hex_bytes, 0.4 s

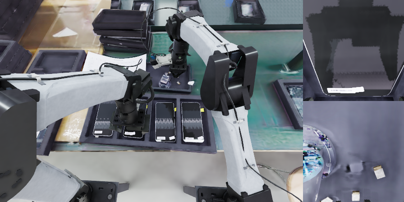R 96 516 424, 0 100 1, 9 -1 100, 24. L -85 515 160, -2 97 -22, 100 0 -8, 84. Camera 551, -2 88 48, 100 3 0

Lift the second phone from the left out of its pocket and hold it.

8018128117FC7F8802BD581E7FE8588227C880B0A1
